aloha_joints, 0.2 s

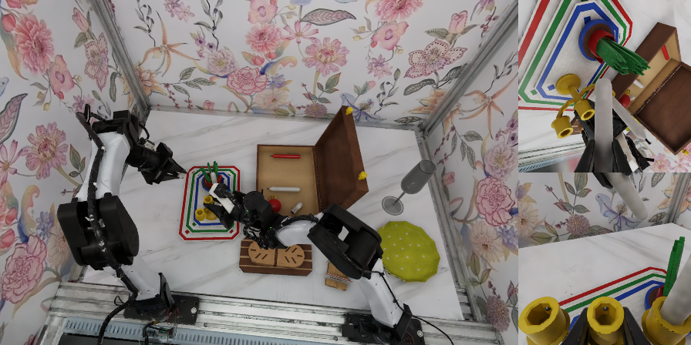R joints 56 129 69 49 -14 -2, 295 214 97, 34 92 -19, 94 -34 0, 26. L joints 16 98 88 -78 38 -29, 331 294 195, 20 -58 -79, 64 -54 55, 14. Camera -101 41 899, 54 4 -84, 9 -100 2
[0.277, 1.713, 1.532, -1.363, 0.657, -0.502, 0.15, 0.975, 2.250, 1.206, 0.861, -0.240, -0.034, 0.28]

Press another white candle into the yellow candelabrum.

[0.296, 1.678, 1.534, -1.459, 0.742, -0.705, 0.00, 0.975, 2.264, 1.201, 0.808, -0.240, -0.039, 0.13]
